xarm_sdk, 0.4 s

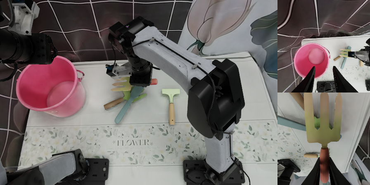R 290 5 114, -2 -12 -99, 99 -11 -1, 22. L 280 265 308, 50 -2 -87, -2 -100 1, 45. Camera -3 0 700, 40 4 -92, 2 -100 -4
right.set_servo_cartesian([290.4, 5.4, 113.6, -179.7, 6.9, 83.9])
right.set_gripper_position(195)
left.set_servo_cartesian([280.4, 265.0, 308.0, 179.2, -29.8, -0.6])
left.set_gripper_position(402)

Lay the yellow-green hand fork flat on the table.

right.set_servo_cartesian([291.5, 3.8, 116.4, -180.2, 6.0, 83.4])
right.set_gripper_position(0)
left.set_servo_cartesian([280.1, 265.1, 307.9, 179.2, -29.7, -0.6])
left.set_gripper_position(407)
